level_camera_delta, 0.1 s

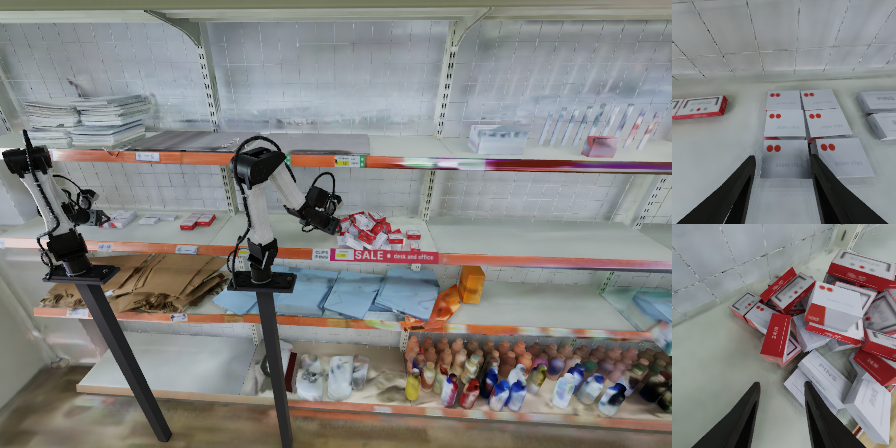R -3 609 1059, 49 63 60, 77 1 -64, 45. L -1016 624 1163, 5 53 85, 100 2 -7, 56. Camera 666, 0 49 87, 100 0 0

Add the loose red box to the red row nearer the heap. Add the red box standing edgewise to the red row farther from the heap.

R500496501501500499499 L502483488499500500501
